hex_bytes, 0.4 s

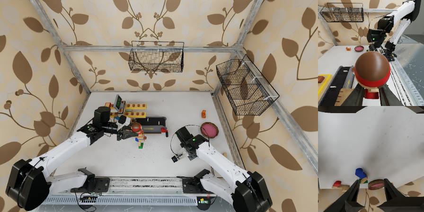R 182 782 289, 17 94 28, -51 -16 84, 55. L -118 612 323, 97 23 -5, -5 0 -100, 31. Camera 867, 0 78 63, 100 0 0

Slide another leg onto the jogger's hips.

7A578F93288176C72567B800800800800800800EE8
